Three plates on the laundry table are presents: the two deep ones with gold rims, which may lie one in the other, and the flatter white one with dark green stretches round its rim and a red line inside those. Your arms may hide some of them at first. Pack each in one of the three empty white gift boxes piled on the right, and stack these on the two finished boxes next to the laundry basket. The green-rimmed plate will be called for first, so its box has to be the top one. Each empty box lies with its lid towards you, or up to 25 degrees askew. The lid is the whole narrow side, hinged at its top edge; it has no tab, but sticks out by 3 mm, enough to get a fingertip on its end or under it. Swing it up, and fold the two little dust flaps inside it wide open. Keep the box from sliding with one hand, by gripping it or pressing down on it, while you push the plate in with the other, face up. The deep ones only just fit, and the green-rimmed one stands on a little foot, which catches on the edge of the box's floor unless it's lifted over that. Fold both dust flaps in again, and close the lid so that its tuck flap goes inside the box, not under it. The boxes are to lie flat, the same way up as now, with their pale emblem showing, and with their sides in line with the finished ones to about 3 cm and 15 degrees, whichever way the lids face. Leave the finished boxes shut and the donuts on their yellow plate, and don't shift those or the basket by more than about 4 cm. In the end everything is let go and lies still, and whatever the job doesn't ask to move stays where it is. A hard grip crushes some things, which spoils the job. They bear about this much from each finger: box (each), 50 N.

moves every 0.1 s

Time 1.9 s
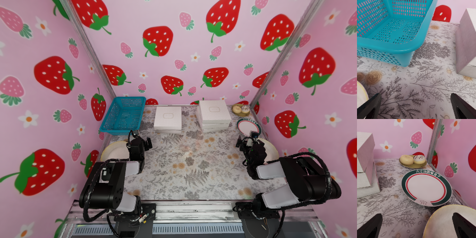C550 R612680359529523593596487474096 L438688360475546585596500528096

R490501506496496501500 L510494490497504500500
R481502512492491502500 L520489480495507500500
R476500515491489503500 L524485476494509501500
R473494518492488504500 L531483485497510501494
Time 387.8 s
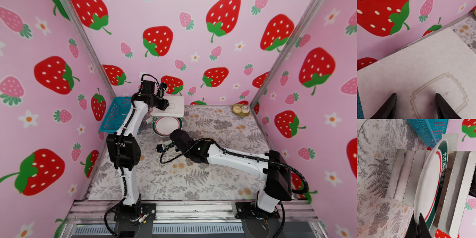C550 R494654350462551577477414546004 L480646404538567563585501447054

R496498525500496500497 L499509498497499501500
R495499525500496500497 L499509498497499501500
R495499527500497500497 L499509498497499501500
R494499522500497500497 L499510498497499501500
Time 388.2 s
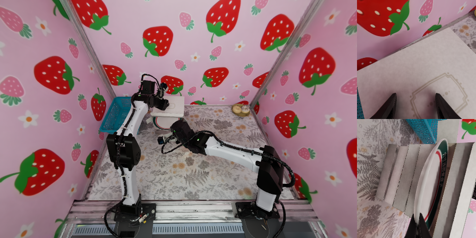C550 R494653360461551577477414545004 L480646404538567563585501447054

R498501524 L499509498497499501500
R499501521 L499509498497499501500
R497500519 L499509498497499501500
R498502517 L499509498497499501500
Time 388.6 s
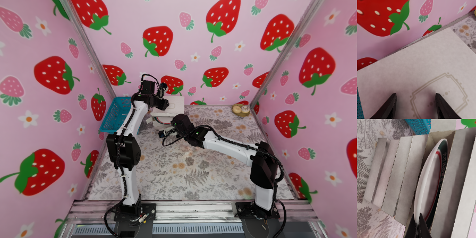C550 R494653368461550577477413545004 L480646404538567563585501447054

R499503513500498499497 L499509498497499501500
R498505510 L499509498497499501500
R498504506 L499509498497499501500
R497503505 L499509498497499501500
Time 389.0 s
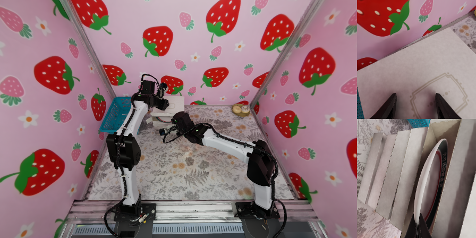C550 R495654372461550577476414544004 L480646404538567563585501447054

R497503505 L499509498497499501500
R497503506 L499509498497499501500
R498506505 L499509498497499501500
R498508503 L499509498497499501500
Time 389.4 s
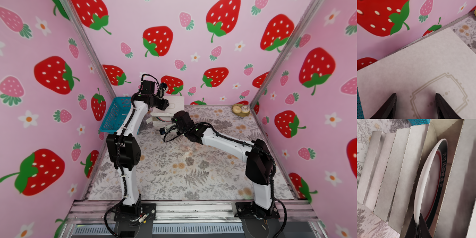C550 R495655374461550577476414544004 L480646404538567563585501447054

R498507501 L499509498497499501500
R498507500 L499509498497499501500
R498507500 L499509498497499501500
R498507499 L499509498497499501500
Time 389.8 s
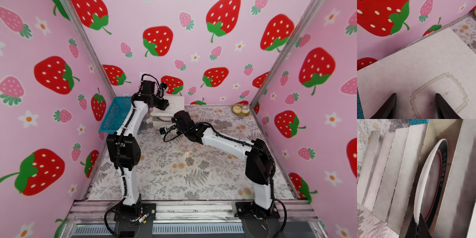C550 R495655374461550577476413544004 L480646404538567563585501447054

R498507500 L499509498497499501500
R498507499 L499509498497499501500
R499507499 L499509498497499501500
R500506499 L499509498497499501500
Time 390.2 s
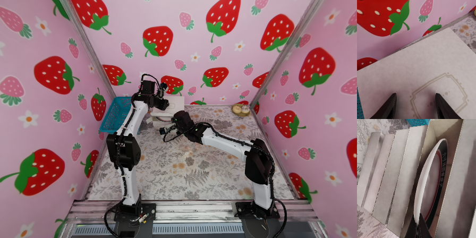C550 R494655374460550577477413544004 L480646404538567563585501447054

R500506499 L499509498497499501500
R501505499 L499509498497499501500
R501505499 L499509498497499501500
R501505499 L499509498497499501500
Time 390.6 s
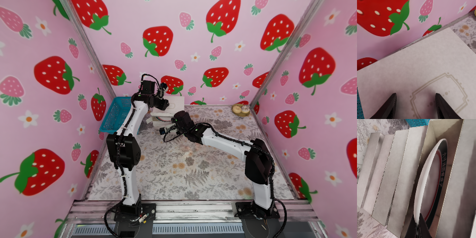C550 R494655374459549577477413544004 L480646404538567563585501447054

R501505499 L499509498497499501500
R501505499 L499509498497499501500
R501505499 L499509498497499501500
R501504499 L499509498497499501500
R501504499 L499509498497499501500
R501505499 L499509498497499501500
R501504499 L499509498497499501500
R501504499 L499509498497499501500
R501504499 L499509498497499501500
R501504499499500498514 L499509498497499501500
R501504499499501498510 L499509498497499501500
R504501494499501499509 L499509498497499501500
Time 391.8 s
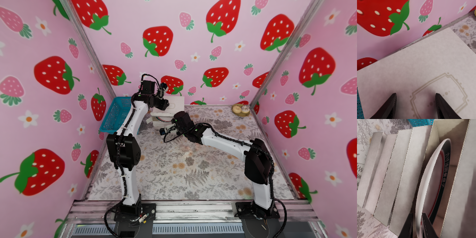C550 R494656374460550577476414544014 L480646404538567563585501447054

R506495490 L499509498497499501500
R508491486 L499509498497499501500
R511489482 L499509498497499501500
R514486481 L499509498497499501500
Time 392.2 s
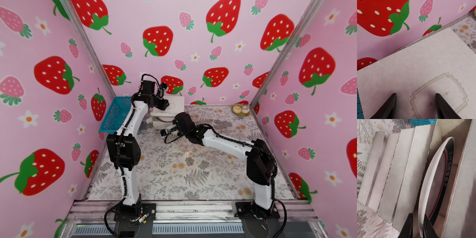C550 R496657372460550577476414544014 L480646404538567563585501447054

R513481479 L499509498497499501500
R509481479 L499509498497499501500
R506481479 L499509498497499501500
R503478481503503503500 L499509498497499501500
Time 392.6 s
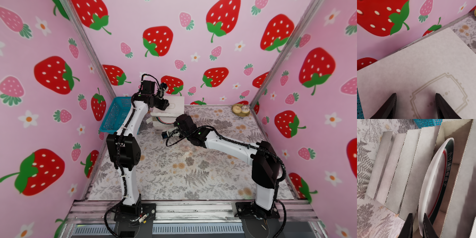C550 R498656368461552576474415545014 L480646404538567563585501447054

R502475483504503505500 L499509498497499501500
R493474484508506511500 L499509498497499501500
R484473485512509517500 L499509498497499501500
R476477483513511521500 L499509498497499501500
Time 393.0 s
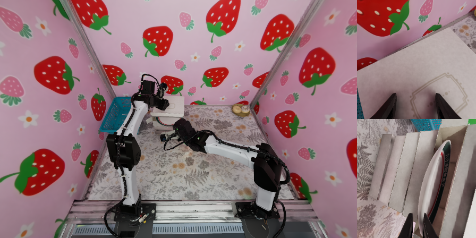C550 R496656364463546580480411542014 L480646404538567563585501447054

R471480482512510523500 L499509498497499501500
R470490482510509521495 L499509498497499501500
R472501486508509519495 L499509498497499501500
R482501491506508514500 L499509498497499501500
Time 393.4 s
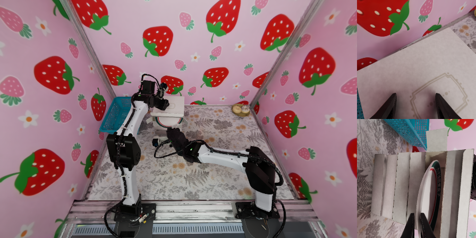C550 R487657358462534586495406534010 L480646404538567563585501447054

R489498494494512531500 L499509498497499501500
R496492497484516549500 L499509498497499501500
R497493497476520564500 L499509498497499501500
R497494497472522572500 L499509498497499501500
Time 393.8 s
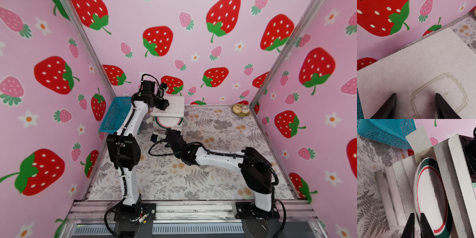C550 R485657358462530587537418544010 L480646404538567563585501447054

R497496497469523575500 L499509498497499501500
R498497496468523577500 L499509498497499501500
R498495497480519563500 L499509498497499501500
R499492497493515549500 L499509498497499501500
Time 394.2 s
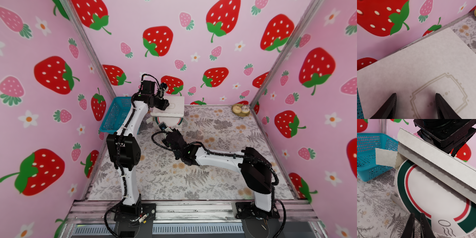C550 R485655358462526589584470545010 L480646404538567563585501447054

R500490497503513537500 L499509498497499501500
R501487498509513532500 L499509498497499501500
R499491497509511526500 L499509498497499501500
R499495496509509522500 L499509498497499501500
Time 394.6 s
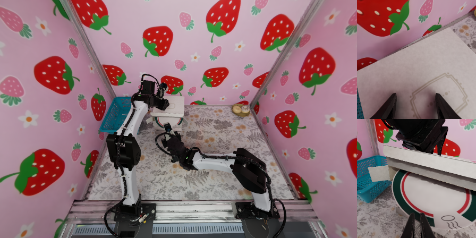C550 R484654358467511594594492534010 L480646404538567563585501447054

R499498502505506514500 L499509498497499501500
R499500506502503508500 L499509498497499501500
R498502509500500503500 L499509498497499501500
R497503507 L499509498497499501500
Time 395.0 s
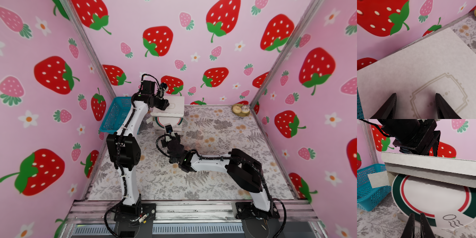C550 R484654358469506595595498531010 L480646404538567563585501447054

R498503509 L499509498497499501500
R498502512 L499509498497499501500
R499503515 L498509497497499502500
R500503516499501501500 L498509497496499502500
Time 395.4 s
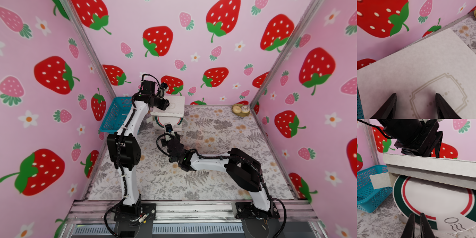C550 R483654359468505595595499532010 L480646404539567564585501447054

R502503516 L497510496496499502500
R502504513 L496509496496499501500
R503505511 L497509496496499501500
R503505510498503499500 L497509496496499501500
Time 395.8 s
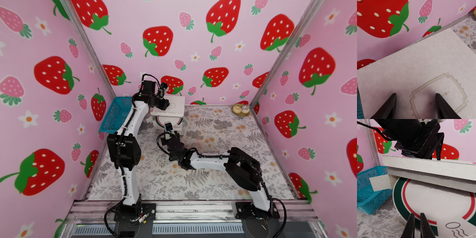C550 R483653361467504594594499533010 L480646404539567564585502447054

R503505510498503499500 L497509496496499501500
R503506510498503499500 L497509496496499501500
R503506509498502499500 L497509496496499501500
R504506507 L497508496496499501500
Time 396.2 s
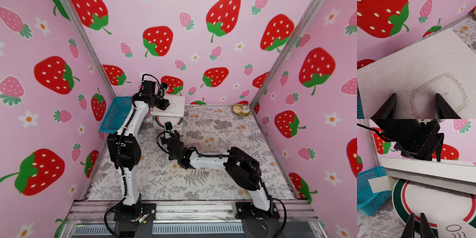C550 R483653362468504595595500532010 L480646405539567564585502447054

R504506506 L497508497497499501500
R503507505 L497508497497499501500
R503507504 L497508496497499501500
R503507503 L497508496496499501500
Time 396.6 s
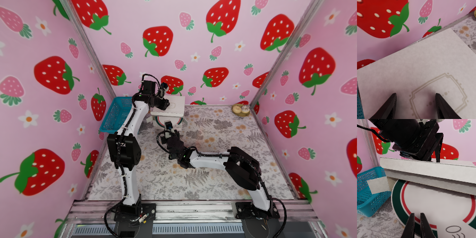C550 R483653363468505595595500532010 L480646405539567564585502447054

R503507502 L497508496496499501500
R503507502 L497508496496499501500
R502507502 L497508496496499501500
R502507502 L497508496496499501500
R502507502 L497508496496499501500
R502506502 L497508496496499501500
R502506502 L497508496496499501500
R502506502 L497508496496499501500
R502507501 L497508496496499501500
R502506501 L497508496496499501500
R502504502 L497508496496499501500
R502500502499501497500 L496508496496499501500
R502495502499501497500 L497508496496499501500
R502491502499501497500 L497508496496499501500
R503484501 L497508495496499501500
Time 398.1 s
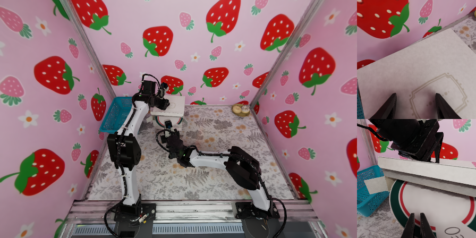C550 R483653364469507595595499531010 L480646405539566564585502447054

R503478500 L497508495496499501500
R504471499 L497508495496499501500
R504464497 L497508495496499501500
R506458493502501503500 L497508495496499501500
